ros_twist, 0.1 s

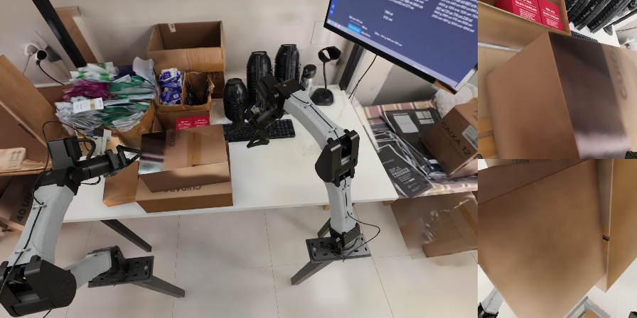R 346 -74 244, -19 76 -62, -18 -65 -74, 92. L 299 289 254, 57 -66 -50, -20 -69 69, 92. Camera -179 -32 907, 55 -3 -83, -10 -99 -3

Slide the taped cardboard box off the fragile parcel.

right_twist: {linear: {x: 0.006, y: 0.050, z: -0.018}, angular: {x: 0.15, y: 0.14, z: 0.04}}
right_gripper: {position: 0.092}
left_twist: {linear: {x: -0.001, y: -0.018, z: -0.005}, angular: {x: -0.11, y: -0.04, z: -0.07}}
left_gripper: {position: 0.092}
